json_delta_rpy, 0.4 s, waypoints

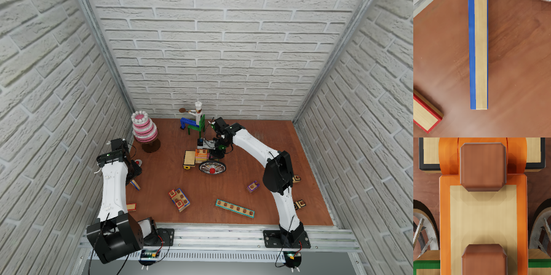R 374 39 113, 2 44 -90, 100 -4 0, 40. L 215 409 160, 15 21 -97, 77 -64 -1, 40. Camera -115 67 889, 62 0 -79, 1 -100 1

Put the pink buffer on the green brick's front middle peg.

{"right": {"position": {"x": -0.5, "y": -10.3, "z": 32.3}, "rotation": {"roll": 0.8, "pitch": 0.2, "yaw": 0.5}, "grip": 0.42}, "left": {"position": {"x": -0.1, "y": -0.2, "z": -0.1}, "rotation": {"roll": -0.2, "pitch": 0.1, "yaw": -0.2}, "grip": 0.43}}
